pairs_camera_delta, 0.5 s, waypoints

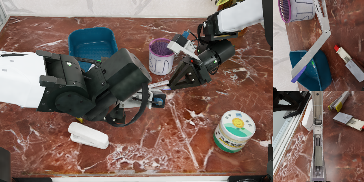R 102 -18 651, -83 55 -3, -24 -30 92, 17. L -41 -11 560, 16 -17 97, -12 97 19, 93. Camera 571, 2 -65 -76

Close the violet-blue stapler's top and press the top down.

R: position x=-10 y=-9 z=-4 rotation rx=-4.9 ry=+0.1 rz=+2.4 grip=-17 | L: position x=+9 y=+7 z=-9 rotation rx=+2.1 ry=-2.7 rz=-3.3 grip=+1
